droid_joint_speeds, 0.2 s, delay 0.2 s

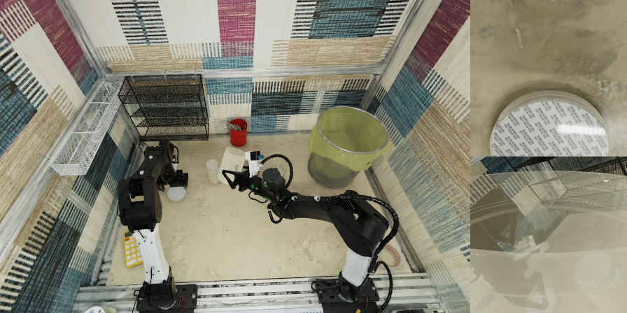R joints 42 105 56 46 -9 33, 381 72 202, 63 77 -7, 62 -55 -56, 82. L joints 3 120 96 -65 0 0, 405 328 50, 0 0 -100, 5 -100 0, 92. Camera -109 59 905, 62 0 -78, -3 -100 -2

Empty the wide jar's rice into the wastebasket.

[0.25, 0.35, 0.06, 0.30, 0.21, -0.46, 0.56, 0.00, 0.00, 0.00, 0.00, 0.00, 0.00, 0.00]
